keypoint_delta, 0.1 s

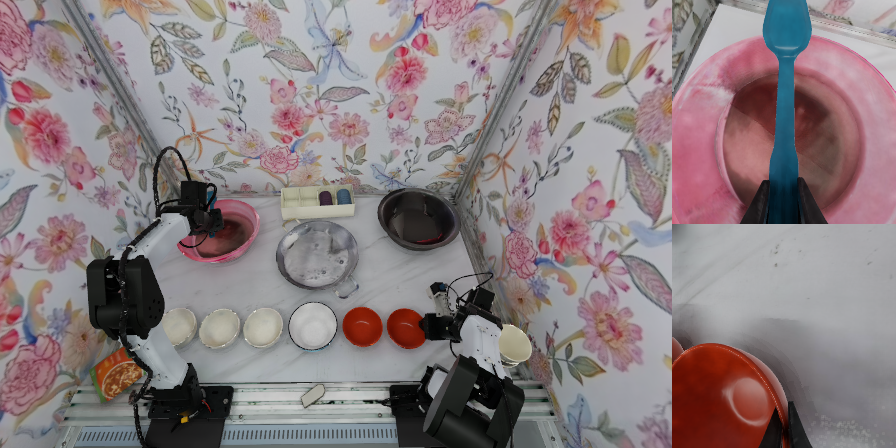R 251 829 314, -37 84 40, 93 35 14, 6. L -407 725 603, -16 80 57, 96 0 27, 19. Camera 872, 0 77 64, 100 0 0

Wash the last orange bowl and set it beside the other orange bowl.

R501500501475490496530510505 L500500500482500495519500505
